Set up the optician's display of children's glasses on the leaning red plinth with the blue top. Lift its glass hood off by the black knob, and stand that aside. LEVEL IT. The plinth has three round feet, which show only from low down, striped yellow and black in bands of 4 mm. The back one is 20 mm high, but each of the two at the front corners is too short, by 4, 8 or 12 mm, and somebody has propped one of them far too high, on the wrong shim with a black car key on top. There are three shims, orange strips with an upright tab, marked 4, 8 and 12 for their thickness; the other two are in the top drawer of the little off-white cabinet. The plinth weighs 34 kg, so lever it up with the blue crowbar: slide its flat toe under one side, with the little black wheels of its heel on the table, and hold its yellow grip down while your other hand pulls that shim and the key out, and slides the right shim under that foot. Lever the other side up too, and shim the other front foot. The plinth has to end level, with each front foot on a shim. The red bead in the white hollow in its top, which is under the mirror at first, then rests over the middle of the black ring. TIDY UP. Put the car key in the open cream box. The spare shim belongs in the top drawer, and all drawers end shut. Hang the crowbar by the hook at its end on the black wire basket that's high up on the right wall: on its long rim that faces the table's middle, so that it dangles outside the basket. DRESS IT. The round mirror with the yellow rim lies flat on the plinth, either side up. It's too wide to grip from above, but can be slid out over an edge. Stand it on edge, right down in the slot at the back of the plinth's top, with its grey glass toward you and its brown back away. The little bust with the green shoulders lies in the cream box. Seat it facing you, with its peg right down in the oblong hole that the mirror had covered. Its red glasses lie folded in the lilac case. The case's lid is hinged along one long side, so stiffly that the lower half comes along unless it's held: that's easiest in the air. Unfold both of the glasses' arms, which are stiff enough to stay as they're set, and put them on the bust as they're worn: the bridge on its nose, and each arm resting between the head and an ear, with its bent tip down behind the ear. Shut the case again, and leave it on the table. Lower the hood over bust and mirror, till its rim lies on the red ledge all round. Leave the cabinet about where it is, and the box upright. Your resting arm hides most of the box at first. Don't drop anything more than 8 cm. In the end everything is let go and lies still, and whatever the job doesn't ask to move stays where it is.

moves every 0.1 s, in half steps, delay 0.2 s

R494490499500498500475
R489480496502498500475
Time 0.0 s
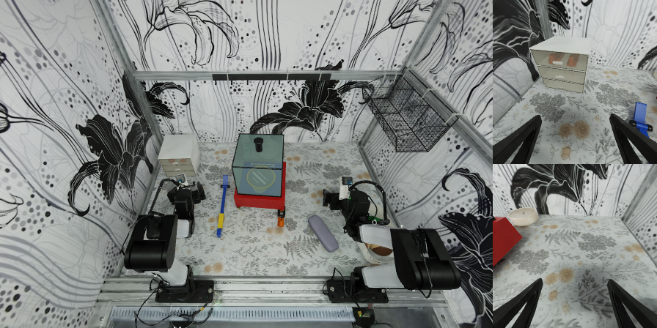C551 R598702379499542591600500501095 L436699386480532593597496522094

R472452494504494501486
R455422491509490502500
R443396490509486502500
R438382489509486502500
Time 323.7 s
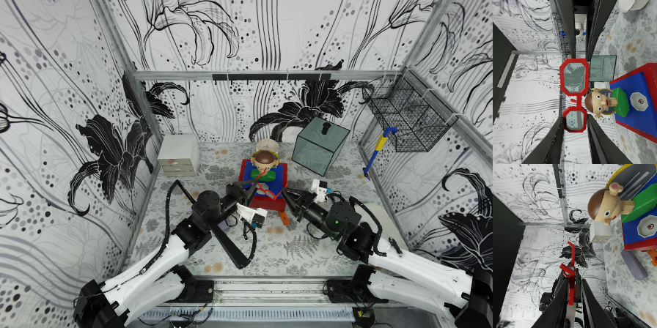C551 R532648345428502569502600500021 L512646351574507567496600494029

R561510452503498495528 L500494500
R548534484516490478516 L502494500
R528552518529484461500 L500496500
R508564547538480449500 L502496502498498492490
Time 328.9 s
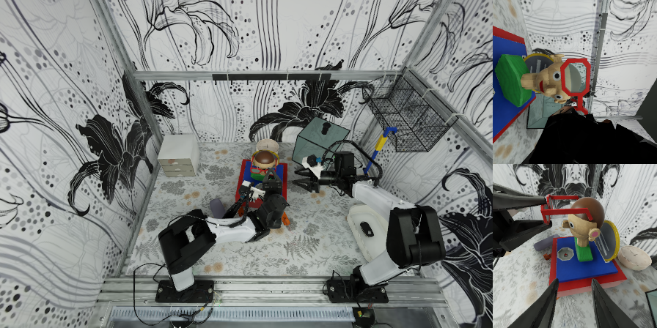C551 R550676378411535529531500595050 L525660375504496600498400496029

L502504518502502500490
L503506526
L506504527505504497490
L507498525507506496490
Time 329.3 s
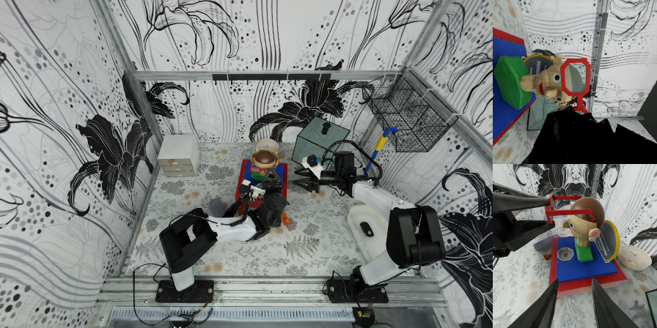C551 R550676378411535529531500595050 L525660376503496600499400496029

L507496525507506494490
L507492515507504494490
L508488507505504495490
L506488501505504495490
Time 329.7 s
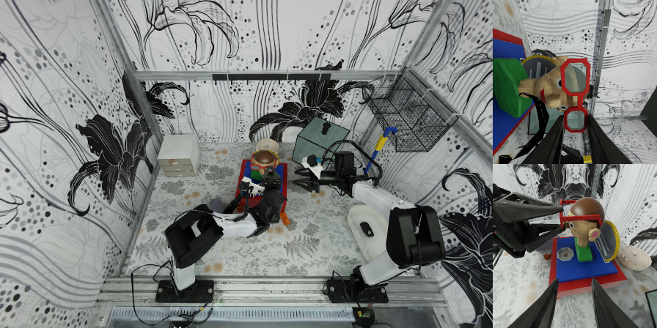C551 R550676378411535529531500595050 L525663382504495600500400495029

L504488499503504495490
L502496498503502495490
L502502498
L502508498
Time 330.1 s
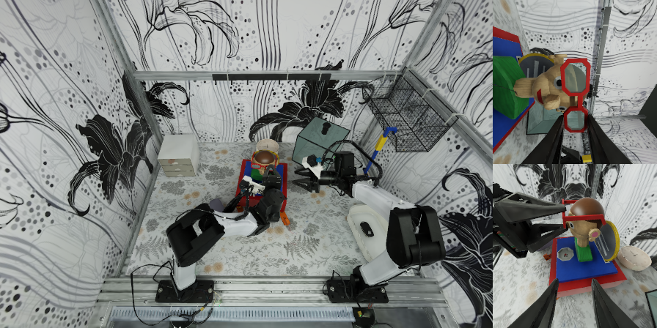C551 R550676378411535529531500595050 L526663382506495600500400495029

L500516498
L500522498
L497524497
L497526497
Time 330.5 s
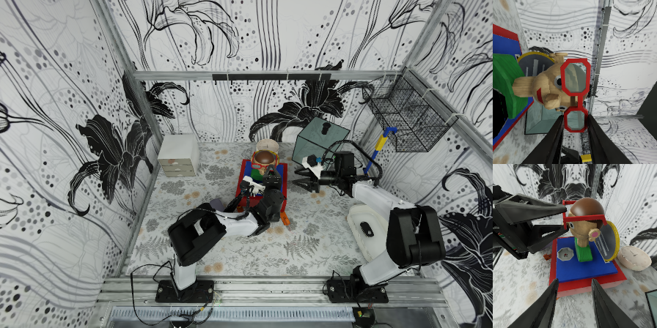C551 R550676378411535529531500595050 L526663382506493600499400494029

L495528497
L495526497
L496526499
L495522497
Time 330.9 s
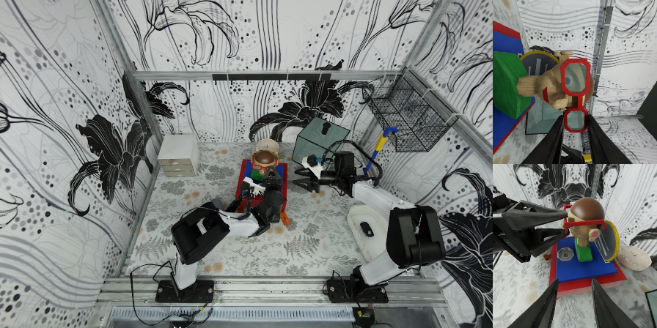C551 R550676378411535529531500595050 L526665383506493600498400493029

L495518497
L495514495
L495514495
L495514495
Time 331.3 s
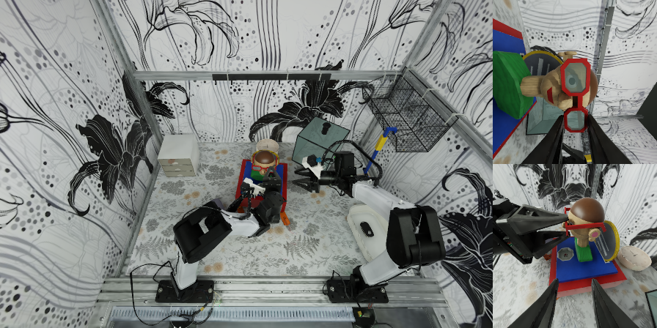C551 R550676378411535529531500595050 L526667383506493600497400493029

L495514495
L497512497
L500506498
hold
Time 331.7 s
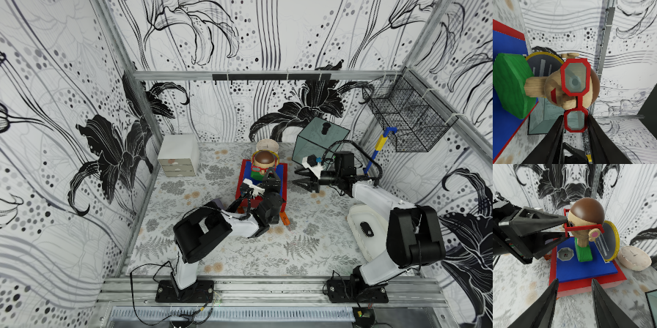C551 R550676378411535529531500595050 L526668383506493600498400493029

hold
hold
L502502500500500500517
L500502500500500500517
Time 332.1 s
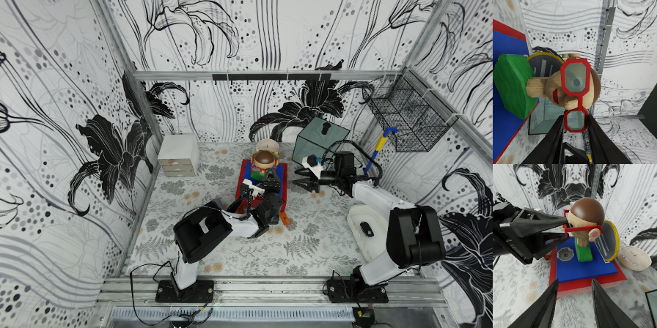C551 R550676378411535529531500595050 L526668383506493600498400493029

L500502500500500500514
hold
hold
hold
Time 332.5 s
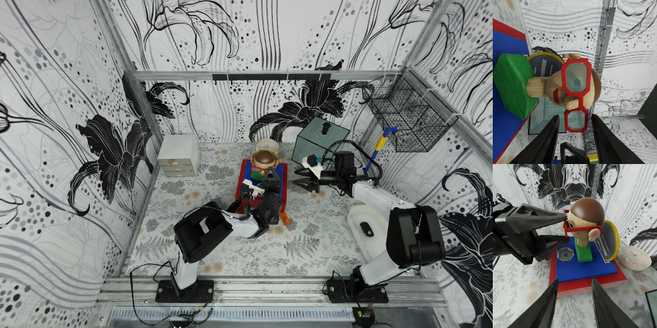C551 R550676378411535529531500595050 L526668383506493600498400493043

R505496505500504502520
R511494512503506503520
R527484529505518505511
R540478545505526505500
R554470560506538507500 L498500492
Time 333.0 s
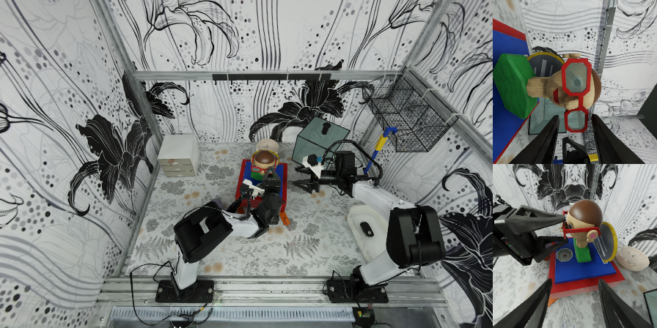C551 R550675379411534531533499595069 L526668383506493600498400493044

R562466571506544507500 L497500484498500502500
R568462578508550509500 L497498474
R571458581510552508500 L497492468
R573460585510554510500 L496486442
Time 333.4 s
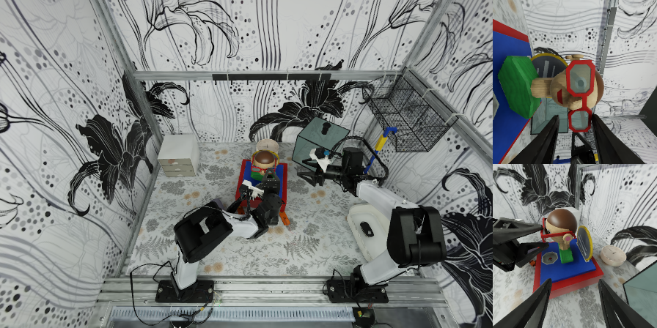C551 R556671386415530543544498590069 L525669382506494600499400494044

R574464588510556510500 L490480422
R577470592512556510500 L484472415504498501500
R579472593512556510500 L479470421505500505500
R581474593514558509500 L472472453504504520500
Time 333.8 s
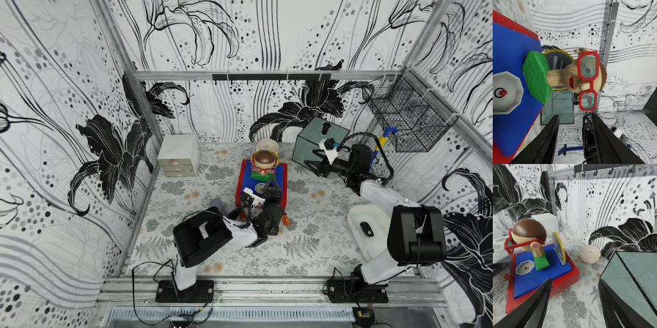C551 R567666399428524565566497575069 L527673373509496599503400496044

R583474593517558511500 L471476480504508530500
R585480590517560511500 L475478499504512538500
R587484590517560511500 L483486506503518544500
R588486587517560511500 L485492507502520549500
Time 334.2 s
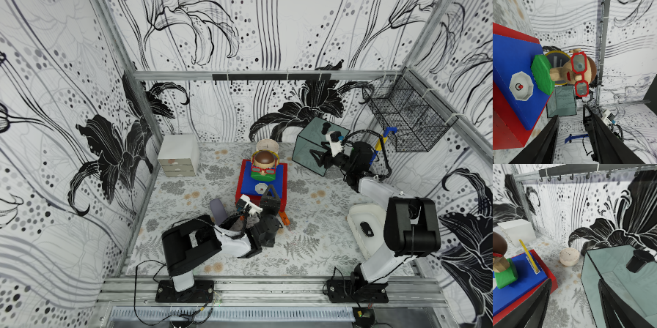C551 R577666411444519581582498557069 L524672364513496599513401494044

R590486587519560510500 L489494504501524551500
R588484577519556510500 L492494502501524551500
R584484570519554510500 L492496502501526551500
R568482551516544509500 L492500502501526553500
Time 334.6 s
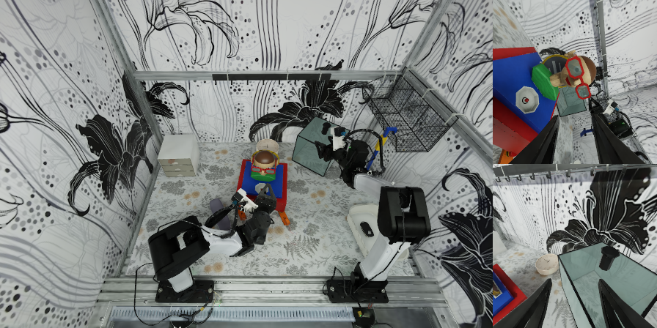C551 R586668424465514593593499536069 L521672366522500597534406492044

R555480537514536507500 L490502502499526553500
R539478520511524504500 L492502500499526553500
R529478510511518502500 L492502500501526553500
R522482506509512502500 L487508499502526555500
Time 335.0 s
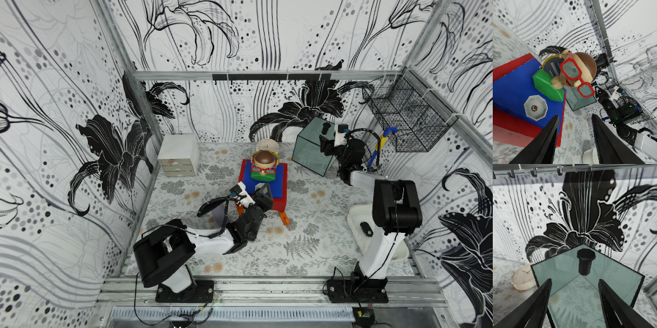C551 R593669432480510597598500520069 L519673367531506595552415488044

R517486504507510503500 L485510499502526555500
R517490504504510501500 L477512499503528553500
R517490504504510501500 L471514498505530550500
R515492503504508501500 L459520499509534549500
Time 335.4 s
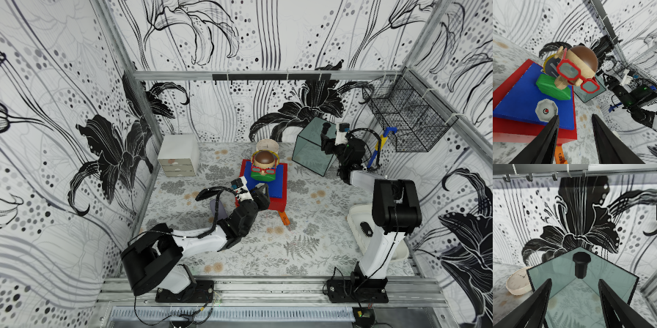C551 R595667433484507598599501516069 L517674367540516590571433480044

R509494502504506501500 L453524498512538548500
R504496501 L432534496521548549500
R502500500 L417540495527558547500
L407542493533566540500
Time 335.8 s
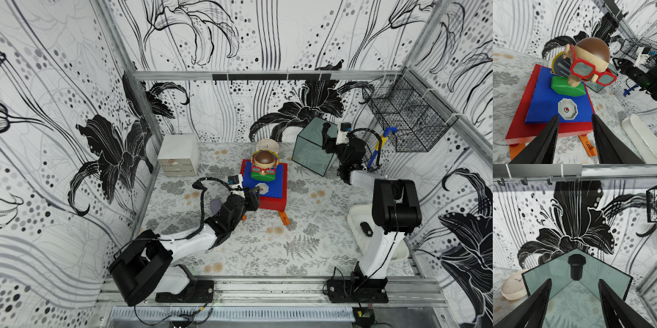C551 R597666433487505599599501513069 L508680369547526585582452469044

L414532492538574533500
R498504500 L426524487544580525500
R498504500 L431524484546584523500
R498504500 L440518478545582521500
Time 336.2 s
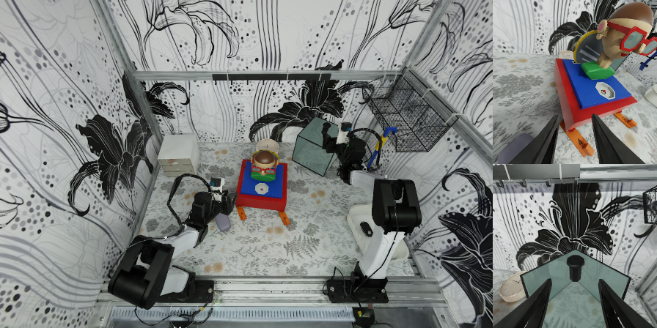C551 R597666433488504599599501512069 L488692371554533577584469455044

L446508479547578519500
L470488486546566513500
L483488485535552509500
L504490479522536506500
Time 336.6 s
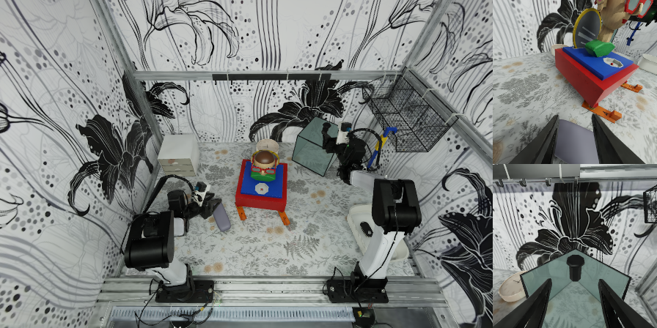C551 R597666433488505599599501512069 L470702372573531561567486427044

L510488481513524501500
L508488488508514498500
L503486495505510497500
L502486498503506497500
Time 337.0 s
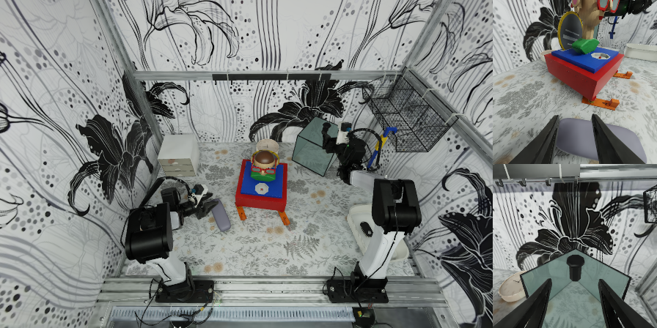C551 R597666433488505599599501512069 L469702369581529552555497416044

L500488500
L500488502
L500490502
L500492502
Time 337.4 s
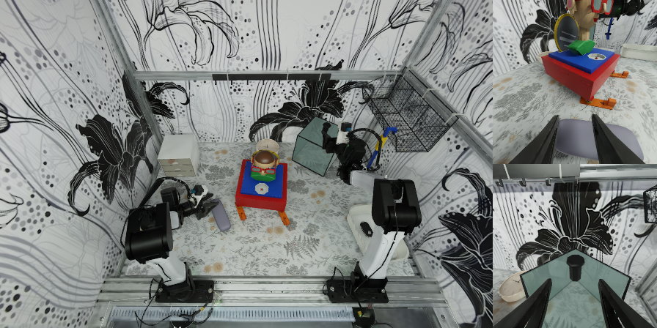C551 R597666433488505599599501512069 L470702369582527550552498415044

L500496500
L498496500
L498496502
L498496502
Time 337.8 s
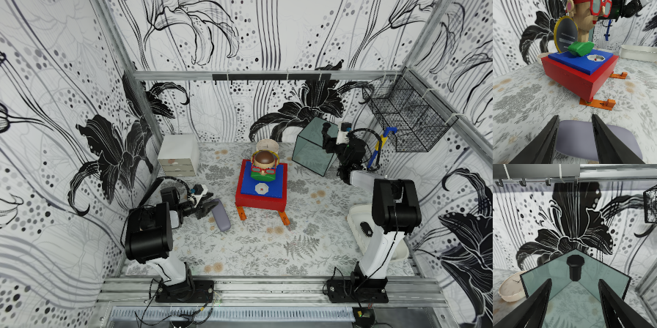C551 R597666433488505599599501512069 L470701369583527549552497415044

L500496502
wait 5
R498502519
R496504538
R492506551
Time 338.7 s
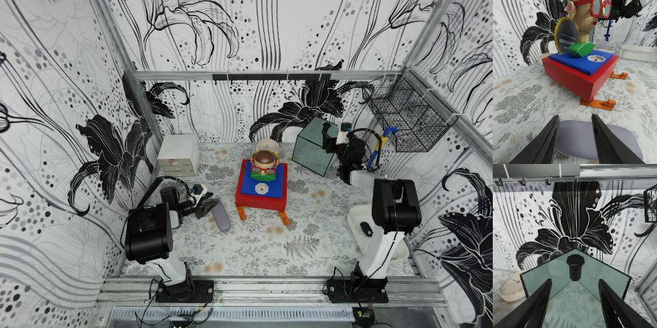C551 R597666433488505599599501512069 L470701369583527550552498415044

R492506547
R493506536
R493502526
R492502522
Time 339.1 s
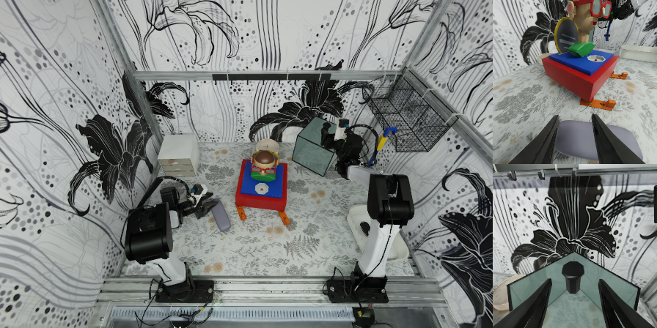C551 R597667441488505599599501512069 L470701369583527550552498415044

R492502518
R490502519
R490502519
R490502519
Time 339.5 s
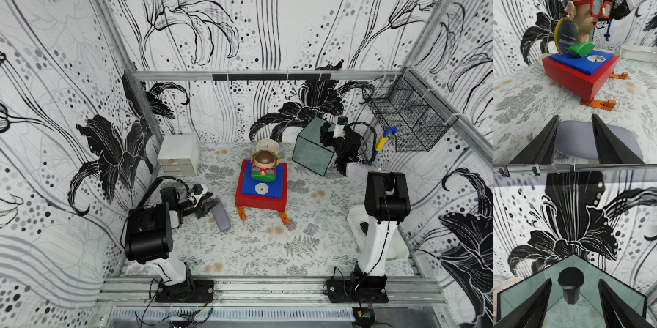C551 R597668444488505599599501512069 L470700369583527550552498415044

R490502519
R490502512
R491502508
R492502502
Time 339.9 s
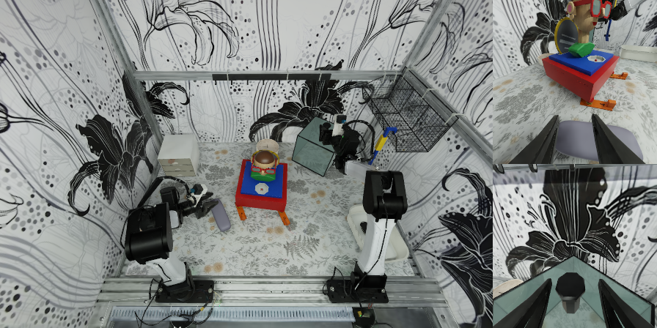C551 R597668448488505599599501512069 L470700369583526550552498415044

R492500502
R492500502
R492500502
R492500502
R496498501500500500460
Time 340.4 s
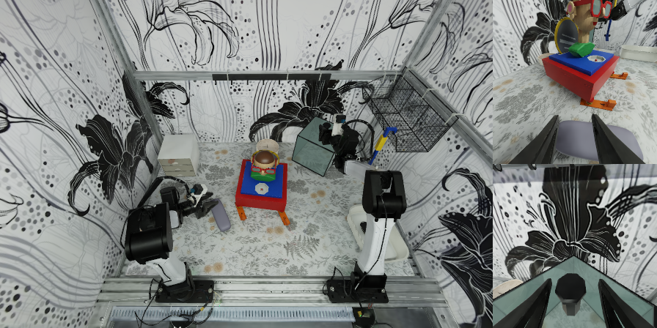C551 R597668448488505599599501512069 L470700369583527550552498415044

R500498500500500500460
R502498500500500500470
R502500500500500500486
R502500500500500500486
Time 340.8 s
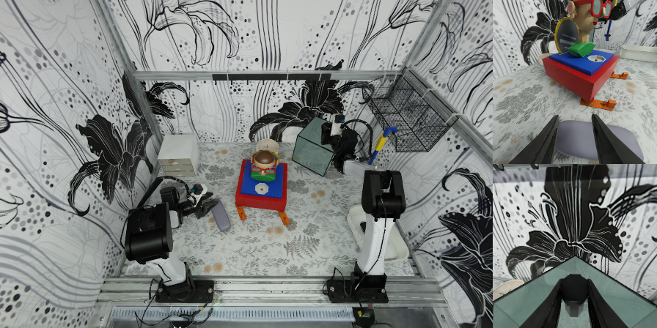C551 R595668448488505599599501512036 L470700369583527550552498415044

R502500500500500500486
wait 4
R502482498
R501466496
R502436489
R501408484
R496374464502496500490
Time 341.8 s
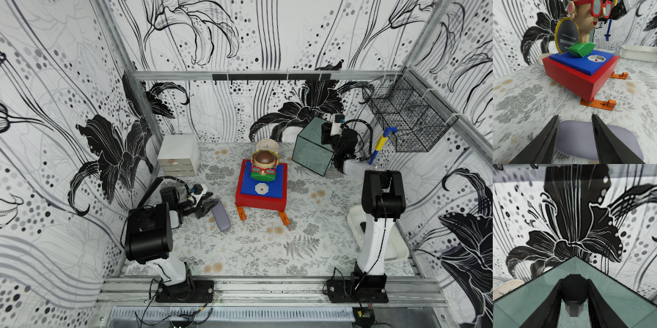C551 R595668448488506599599501512036 L470700369583527550552498415044

R491340447508492500490
R491340451516494501490
R490340463525494503490
R490340473535494503490
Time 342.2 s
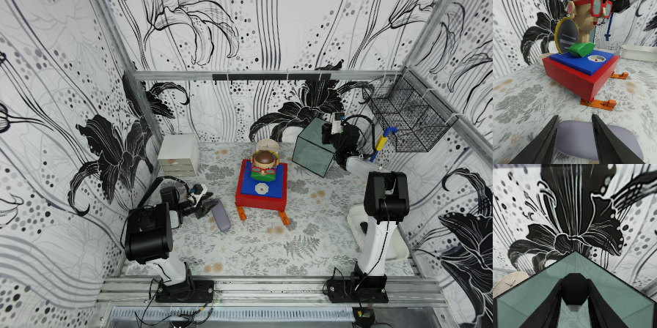C551 R595668446488519597599501512036 L470700369583527550552498415044

R491340479539496502490
R492340481540494504490
R494340481542496503490
R494340483542496503490
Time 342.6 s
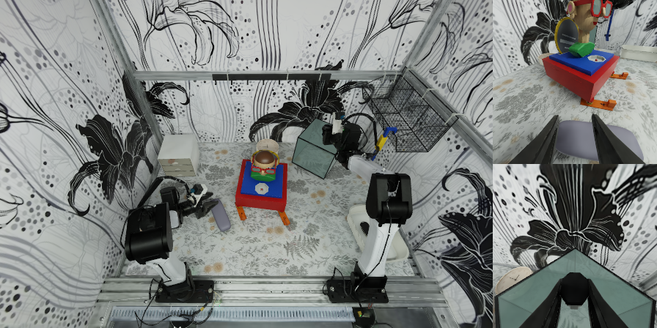C551 R595668444488523596599502512036 L470700369583527550552498415044

R493344485542496503490
R496348489543498501490
R498354492545500499490
R492334471543496499490
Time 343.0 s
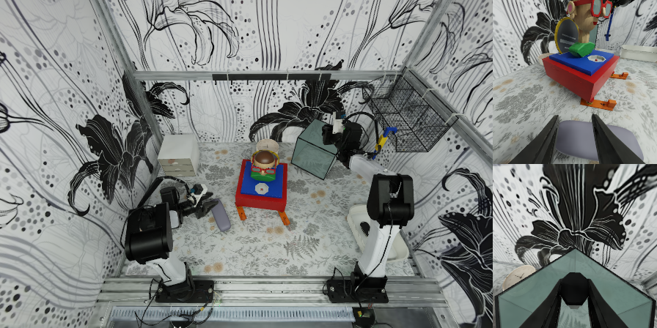C551 R595667443486525596599504514036 L470700369583527550552498415044

R487324448536490498490
R488360455530492498490
R482372445522488499490
R480392443514486499490
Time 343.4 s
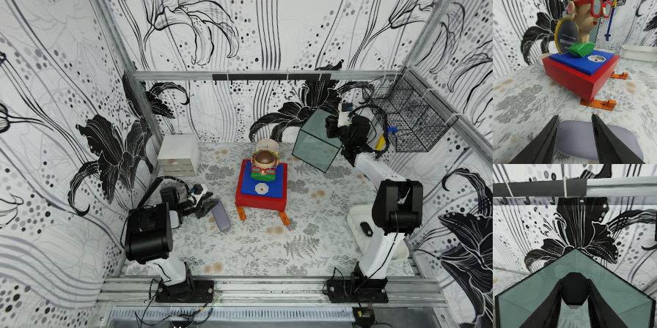C551 R594651439484516597599503516036 L470700369583527550552498415044

R476408438506486499490
R475406432502484498490
R475398430504484499490
R474390428506484499490
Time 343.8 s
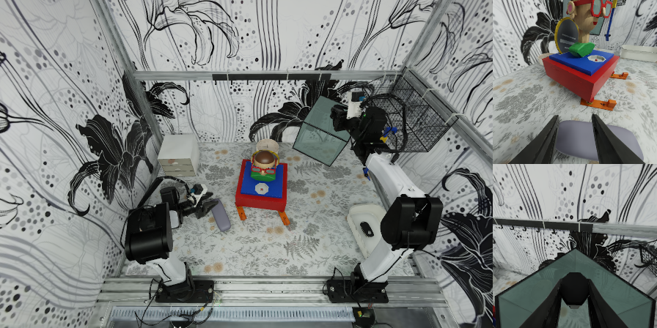C551 R590629428477507597597502523036 L470700369583527550552498415044

R474388428508484498490
R473392430506484499490
R472402436502482498490
R471414441498482498490
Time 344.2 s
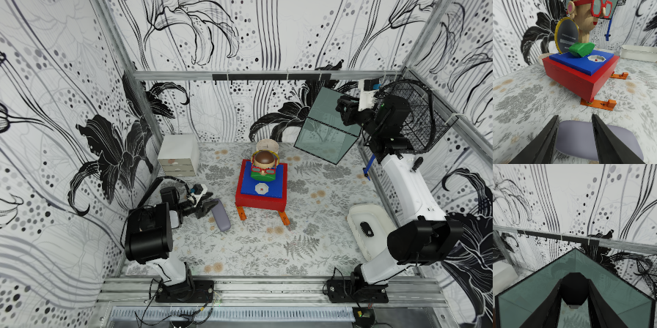C551 R586610414469506595595502531036 L470700369583527550552498415044

R453434451495482497490
R436450460491480498490
R419484485489482498490
R408512509487484499490
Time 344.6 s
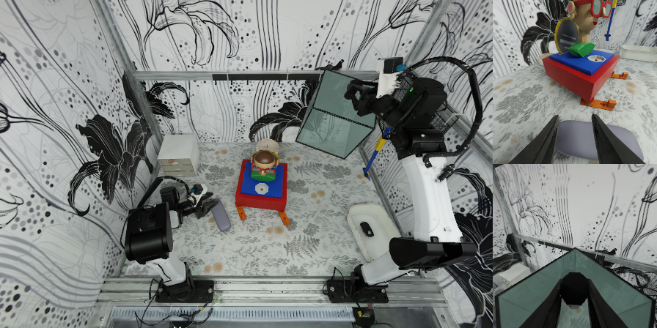C551 R581585396459500591591500541036 L470700369583527550552498415044

R407540542485488497490
R441564570479496496490
R447568585481502496490
R440566593485506495490
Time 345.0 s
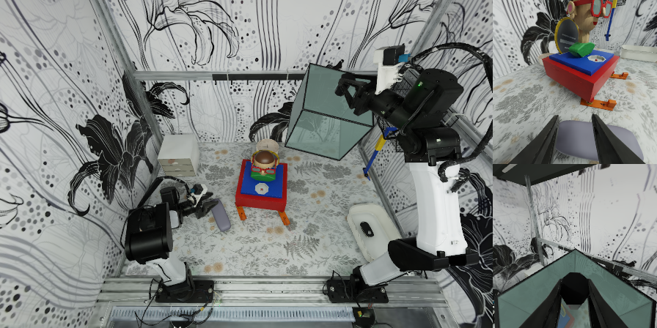C551 R565574383446498584584499554036 L470700369583527550552498415044

R423560590489506496490
R432554584493502495490
R427548579495500497490
R424542576497502497490
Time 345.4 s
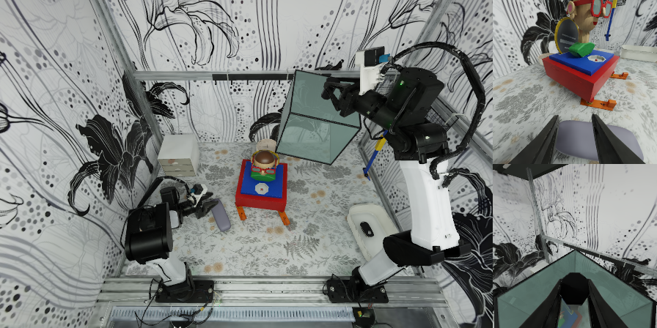C551 R556577384444503582583501556036 L470700369583527550552498415044

R410538577499502496490
R424538576
R419548579497502497490
R414558584495504497490
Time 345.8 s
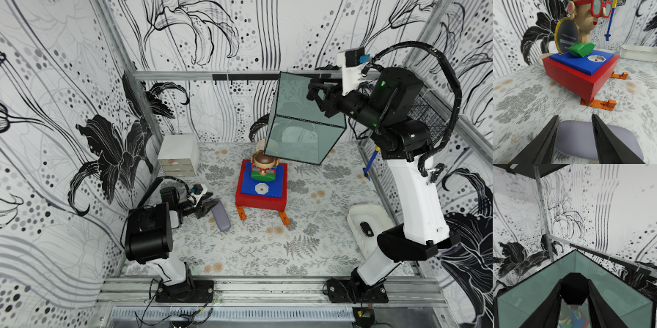C551 R548577383441503581581501559036 L470700369583527550552498415044

R418558587495508497490
R409568593497508497490
R411572593497508497490
R429564591500510498490
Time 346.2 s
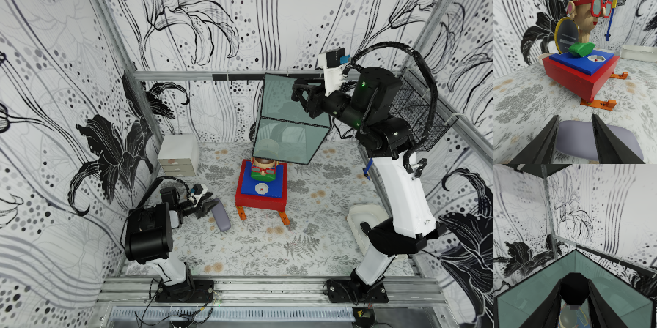C551 R536578384437503578578501563036 L470700369583527550552498415044

R433560590502510500490
R437554589504510501490
R437552587504510501490
R434554586504508501490
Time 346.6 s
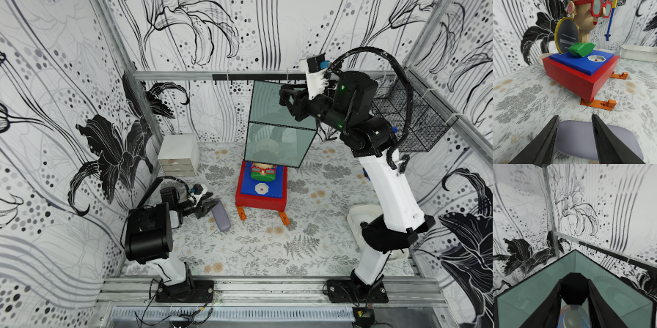C551 R529583386437507577577502563036 L470700369583527550552498415044

R438556583502508500490
R447556579504508501490
R458554572504508501490
R463550567507508503490
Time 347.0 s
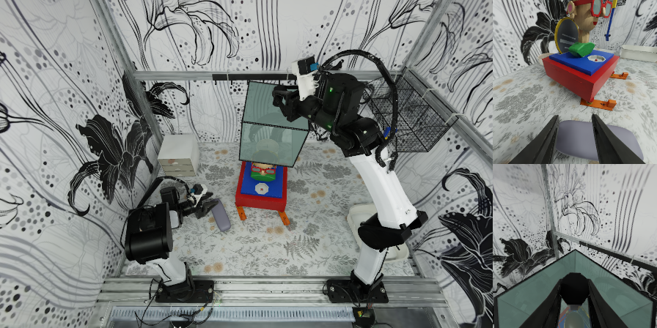C551 R525586388438507578578501563036 L470700369583527550552498415044

R471544557507508503490
R477528544509506504490
R483504534514506507490
R487486525516506509490
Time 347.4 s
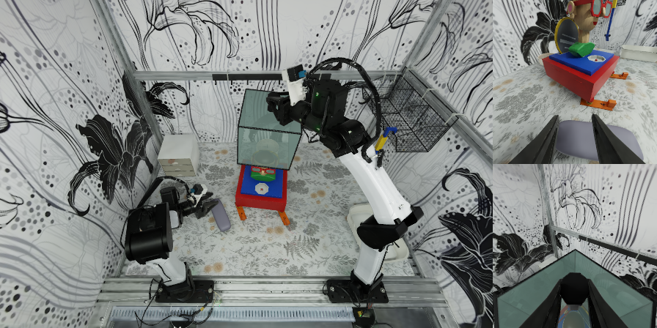C551 R521595394439513578579502562036 L470700369583527550552498415044

R489476523519506510490
R489478523519506510490
R487486525516504509490
R485494528514504507490
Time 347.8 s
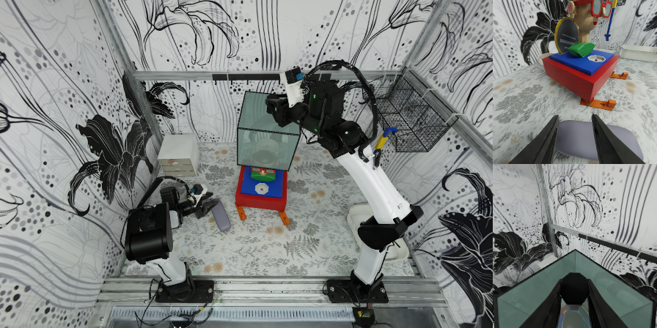C551 R521596394439513578579502561036 L470700369583527550552498415044

R484500528509504506490
R487498523509504504490
R488490519509502504490
R488488519509500506490
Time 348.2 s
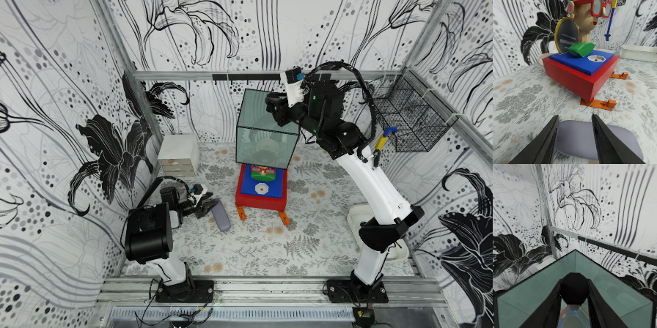C551 R521595395440510579580501560036 L470700369583527550552498415044

R490488519509500506490
R489486517511500506490
R494478509512500508490
R497468505514500507490
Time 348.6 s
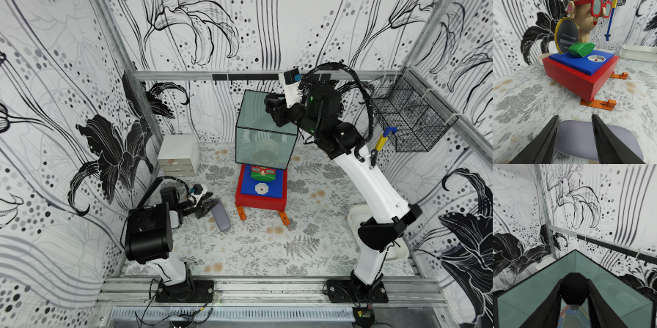C551 R520597396441511580580501560036 L470700369583527550552498415044

R500460500514500509490
R500458498514500509490
R500500500500500500490
hold
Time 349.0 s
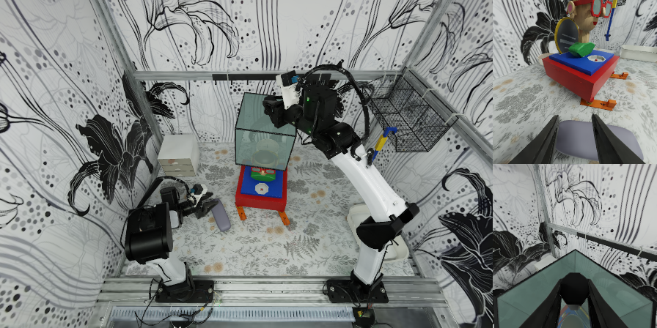C551 R519599397441513580580501559036 L470700369583527550552498415044

hold
hold
R500492500
R500490500
R498490500
